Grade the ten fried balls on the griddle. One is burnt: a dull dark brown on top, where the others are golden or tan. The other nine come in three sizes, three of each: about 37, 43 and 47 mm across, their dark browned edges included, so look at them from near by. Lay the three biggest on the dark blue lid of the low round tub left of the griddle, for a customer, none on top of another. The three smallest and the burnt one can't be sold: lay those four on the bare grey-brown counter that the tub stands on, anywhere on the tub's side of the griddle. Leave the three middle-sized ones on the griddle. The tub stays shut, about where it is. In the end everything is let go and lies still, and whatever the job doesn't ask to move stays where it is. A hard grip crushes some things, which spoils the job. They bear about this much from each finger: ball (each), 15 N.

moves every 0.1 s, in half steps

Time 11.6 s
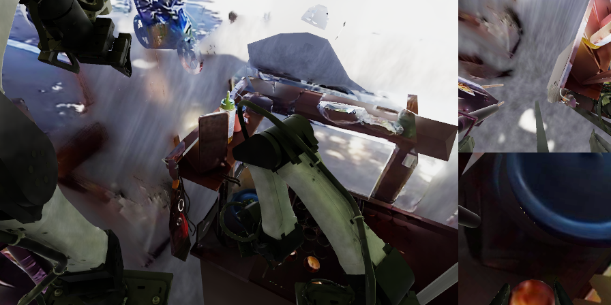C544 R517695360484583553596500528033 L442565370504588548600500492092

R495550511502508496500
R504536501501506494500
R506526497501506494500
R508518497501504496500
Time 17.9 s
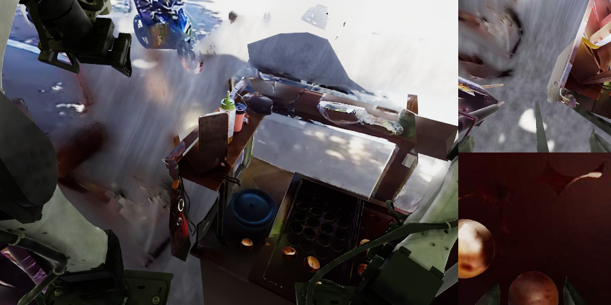C544 R616704348521594526581498441045 L442565370504588548600500492092

R500506498502500500482
R498504498500500502491
R498504498
R498504498
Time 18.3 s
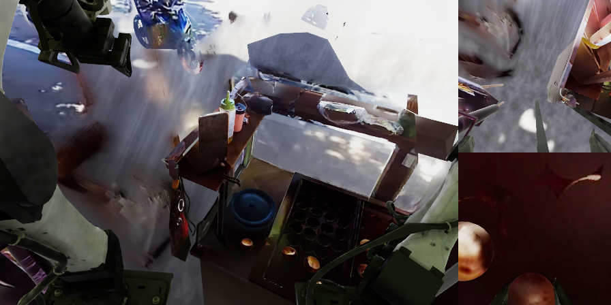C544 R616704348521594527581499441033 L442565370504588548600500492092

R496504498
R498494498
R502484500
R507460505
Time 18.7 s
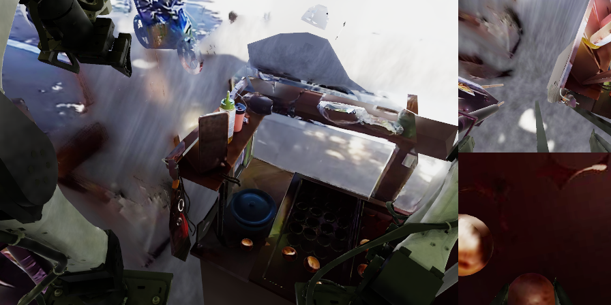C544 R615705347519595525581499441033 L442565370504588548600500492092

R515436512
R518420516505500495500
R518420516507500493500
R511444509505500495500
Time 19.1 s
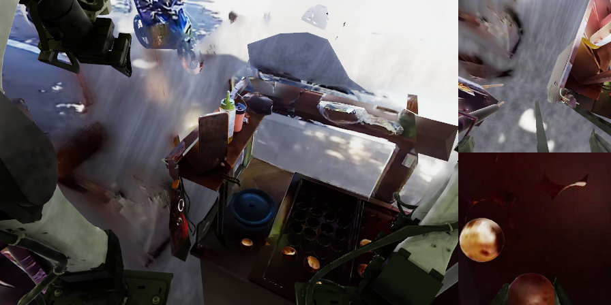C544 R616696348519595525581499441033 L442565370504588548600500492092

R505466505
R504478502
R504480502
R505480505
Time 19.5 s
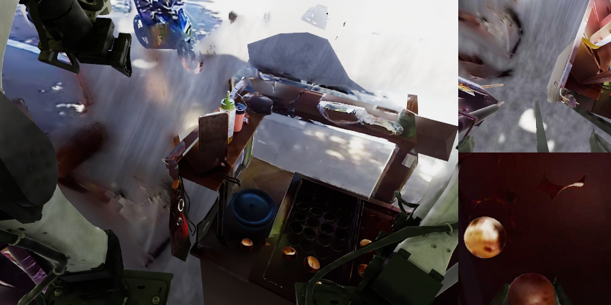C544 R616695348519595525581499441033 L442565370504588548600500492092

R507480505
R507484507
R506490503
hold
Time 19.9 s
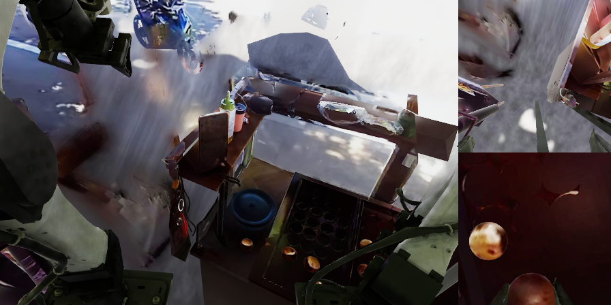C544 R617693349521594526581499441033 L442565370504588548600500492092

hold
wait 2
R476488501
R451476502500498498500
R413468505502496498500
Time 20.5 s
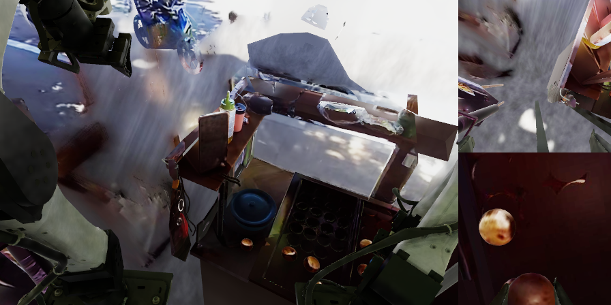C544 R611690348519594527582500443033 L442565370504588548600500492092

R386466512504494497500
R364476505504494497500
R357486500502496496500
R355500496502498496500
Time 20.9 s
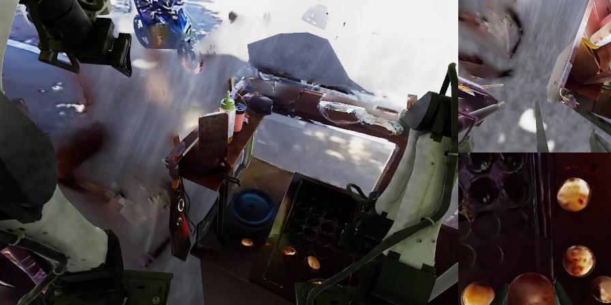C544 R587685350516593533589501455033 L442565370504588548600500492092

R358506494505502495500
R360514488503504494500
R362522476499506494500
R370520479503510492500
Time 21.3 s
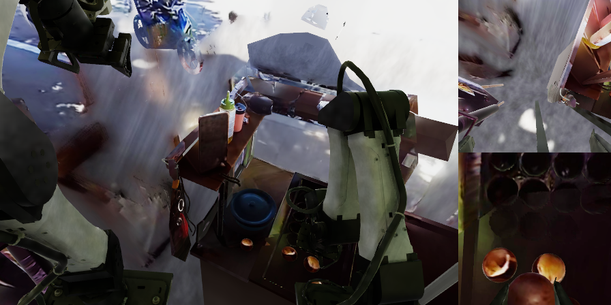C544 R558686350512592536595501467033 L442565370504588548600500492092

R373518486505510491500
R371516500511512491500
R366510511517512494500
R366512519521512497500
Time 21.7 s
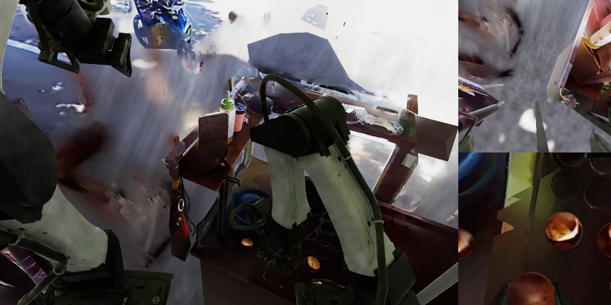C544 R534688347513593536597496474033 L442565370504588548600500492092

R368516524520510499500
R388530522516512498500
R411546517513512496500
R446558515511512495500
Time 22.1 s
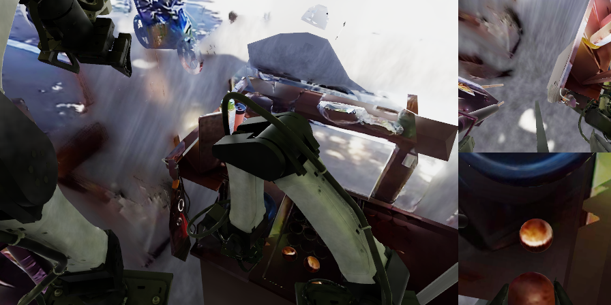C544 R512692351511591540596500474033 L442565370504588548600500492092

R466564514509510495500
R489556511507508493500
R499548506505506493500
R506532503505504493500
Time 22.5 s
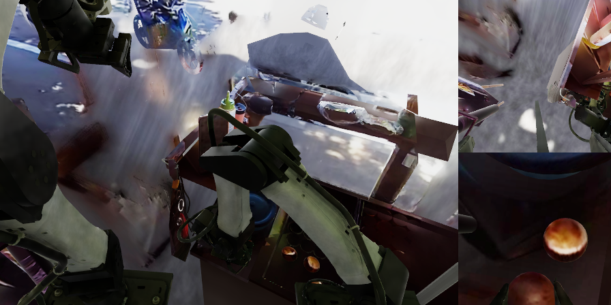C544 R507699353512591541596501471033 L442565370504588548600500492092

R508522499505502491500
R510518499505502491500
R510518499507502493500
R512518498507502493500
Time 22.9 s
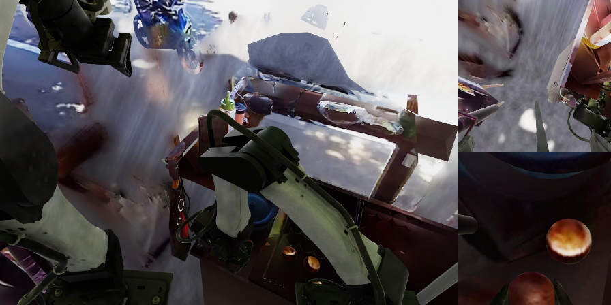C544 R507699353512590541596500471033 L442565370504588548600500492092

R515518496505502491500
R510512497505502493500
R504504502
hold
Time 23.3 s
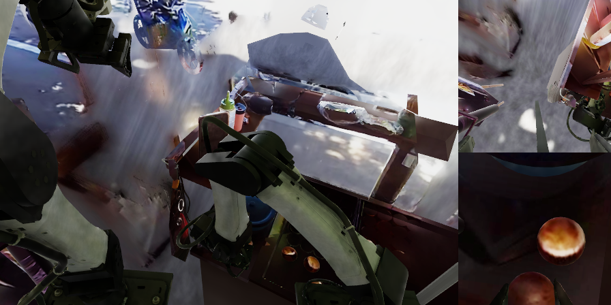C544 R509701352516589543595498470033 L442565370504588548600500492092

hold
hold
hold
hold
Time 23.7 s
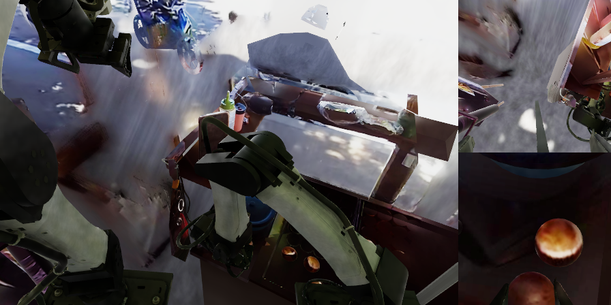C544 R509701352516589543595497470033 L442565370504588548600500492092

R498502500498500502518
R498502500498500502518
R500502500498500500509
hold
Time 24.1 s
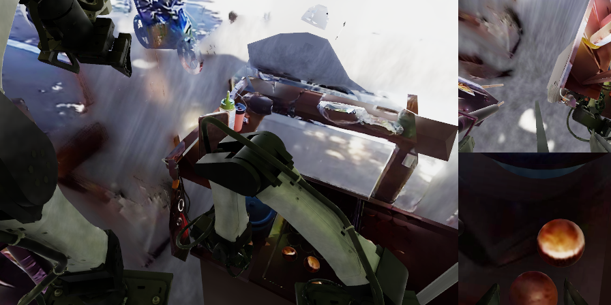C544 R509701353516589543595498470050 L442565370504588548600500492092

hold
hold
R498488502
R496474503
R508450497
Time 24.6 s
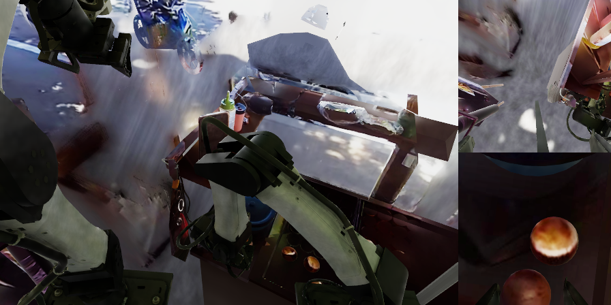C544 R510701351518589542595495470050 L442565370504588548600500492092

R519426494503498506500
R544420485503498508500
R567430482503498506500
R606450477493496505500
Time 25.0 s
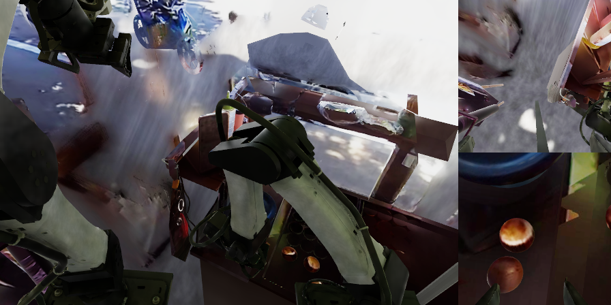C544 R520691348517589543595497469050 L442565370504588548600500492092

R629462472485492506500
R641474468475486507500
R640482461469480506500
R634488461465472510500
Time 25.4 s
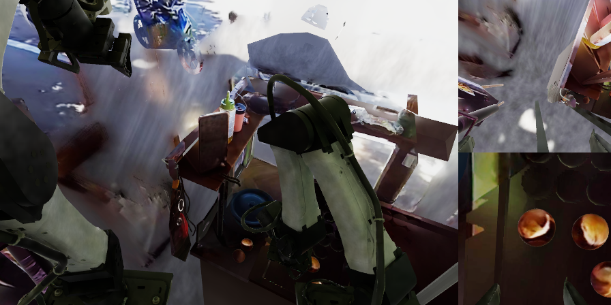C544 R547688343517594531593495465050 L442565370504588548600500492092

R628488462464466514500
R623486465464460516500
R619484471467454518500
R622484479473452521500
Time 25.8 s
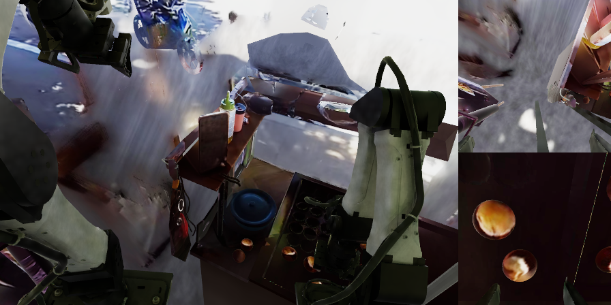C544 R573688332510599504594491468050 L442565370504588548600500492092

R628484496481452520500
R632488509490454517500
R634492509495456511500
R618506507497462508500
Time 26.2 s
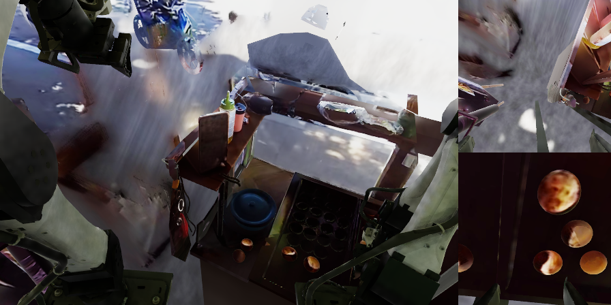C544 R596687330501600492598497479050 L442565370504588548600500492092

R599520500495466505500
R558532491495474505500
R530534488496480503500
R511522491498486502500
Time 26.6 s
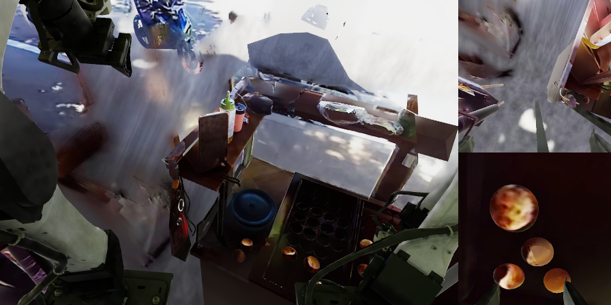C544 R605692329499599489599500489050 L442565370504588548600500492092

R506510497500492500500
R508500501
R508498503
R508498503
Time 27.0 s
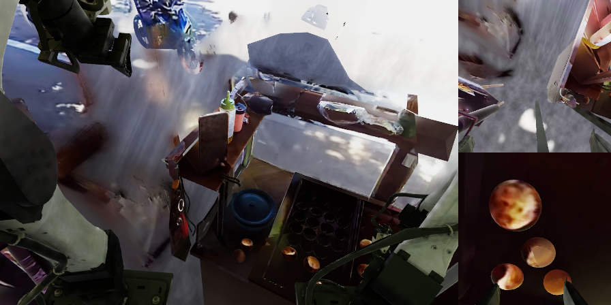C544 R605693328499599488600500491050 L442565370504588548600500492092

R508498503
R506498503
R504498502
hold
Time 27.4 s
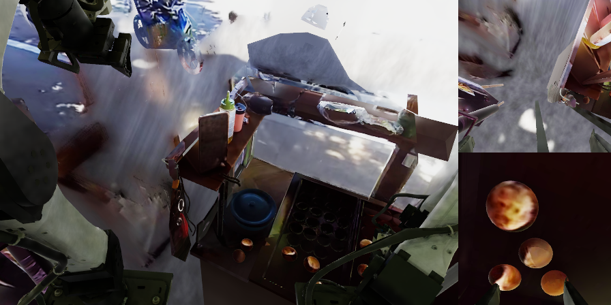C544 R606693328499599488600500491050 L442565370504588548600500492092

hold
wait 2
R502516500
R502534498
R499550494
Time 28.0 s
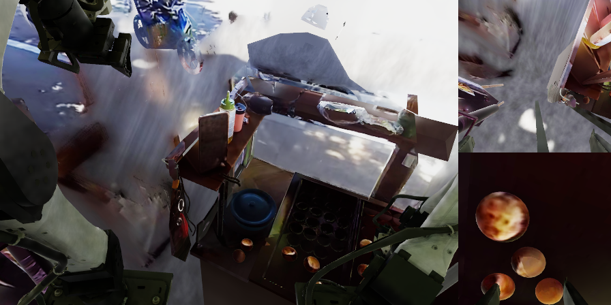C544 R608696330501600490600498491050 L442565370504588548600500492092

R490558487497500506500
R491550489
R493540493
R493526495
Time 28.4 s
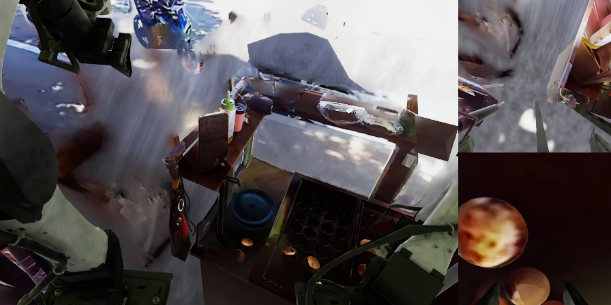C544 R607703328500599490600499491050 L442565370504588548600500492092

R492518497
R491512495498498502481
R491510495498498502481
R491508495498498504490
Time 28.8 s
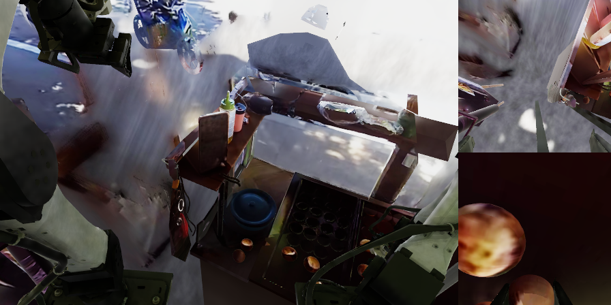C544 R608704329501600490600498491032 L442565370504588548600500492092

R489508495
R491508495
R491506495
R494494497
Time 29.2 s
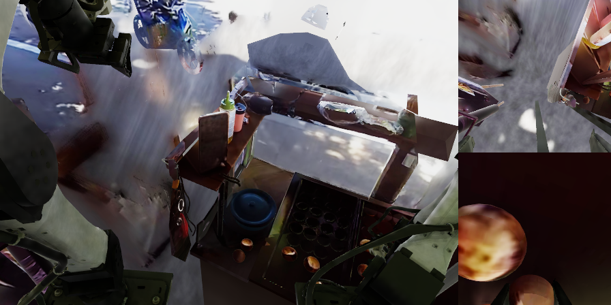C544 R608705329500599490600499492031 L442565370504588548600500492092

R498484498
R502462500
R507438505
R513426510
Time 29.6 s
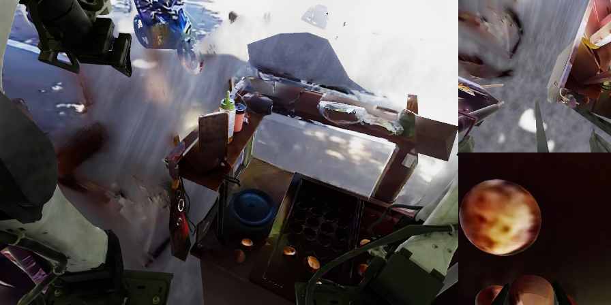C544 R606700327497599487600502492031 L442565370504588548600500492092

R517426512507502493500
R509450507505502495500
R504470502
R504482501
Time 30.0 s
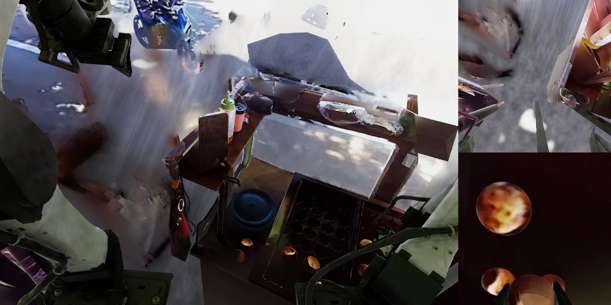C544 R607695328499599489600500492031 L442565370504588548600500492092

R502484500
R504484502
R506484503
R507486505
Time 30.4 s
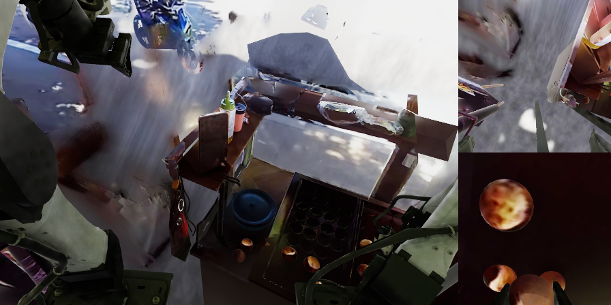C544 R607693328500599489600500492031 L442565370504588548600500492092

R506490503
R500496500
hold
hold
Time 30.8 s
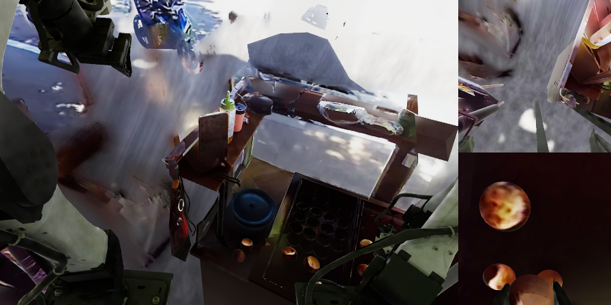C544 R608693328500599490600499492031 L442565370504588548600500492092

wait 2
R485496520
R469492540504498501500
R446488578510496499500
R426484604516496500500
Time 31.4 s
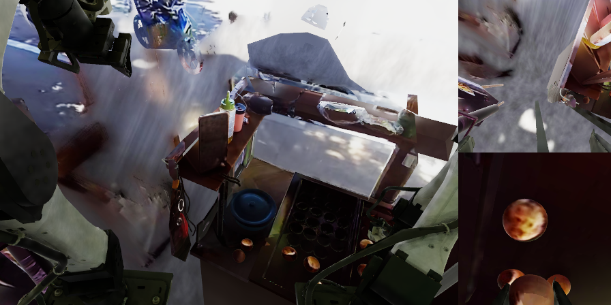C544 R602691335501600491600498495031 L442565370504588548600500492092

R410488622522498503500
R403490629526500503500
R402492637530502504500
R406492649534502504500
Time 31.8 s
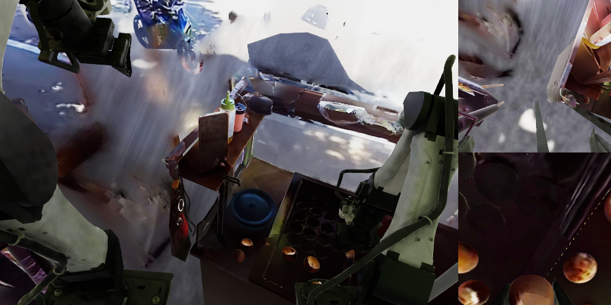C544 R586690352502600500600498501031 L442565370504588548600500492092

R406490653536502505500
R402492649536500505500
R399494642533498506500
R398500636531496508500
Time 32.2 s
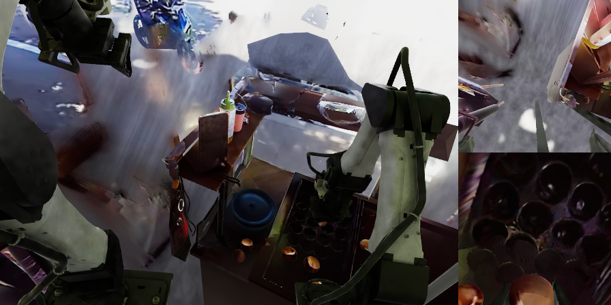C544 R572687377502598521600497505031 L442565370504588548600500492092

R397506630527496507500
R394514620523496507500
R394516618522496505500
R398514622522496503500
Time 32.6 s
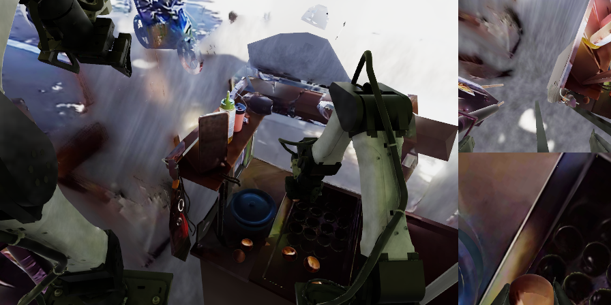C544 R557686395498594533600499509031 L442565370504588548600500492092

R407518615520496503500
R416524606516498500500
R431544582508500497500
R441560567
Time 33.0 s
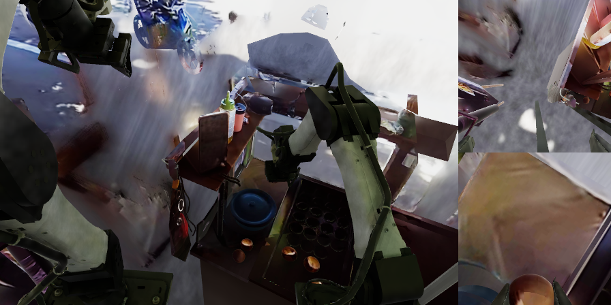C544 R541687417495590544599500512031 L442565370504588548600500492092

R463574540
R479580520
R492574503
R492562497
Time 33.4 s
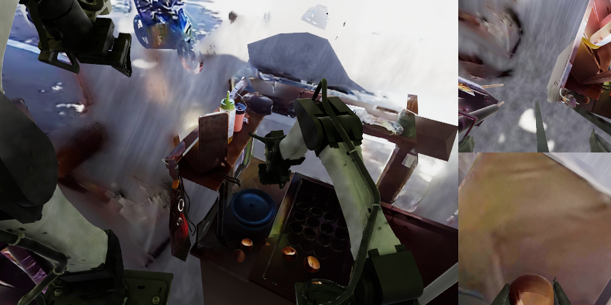C544 R538696420496590543599499511031 L442565370504588548600500492092

R492542501
R489526507
R489520507
R489520505
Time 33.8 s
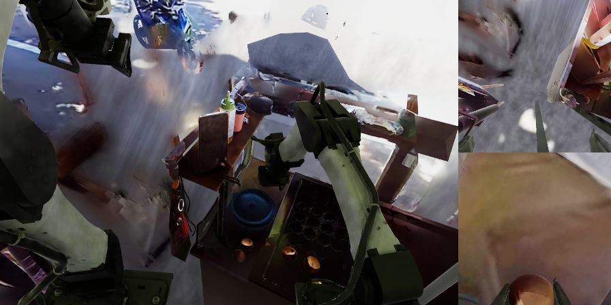C544 R538698420496590543599499510031 L442565370504588548600500492092

R490522503
R490522503
R492520499
R496514498
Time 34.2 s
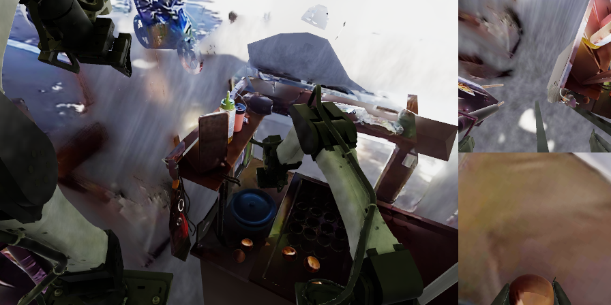C544 R537700420497590543599498511031 L442565370504588548600500492092

R500504502
R499500504
hold
hold
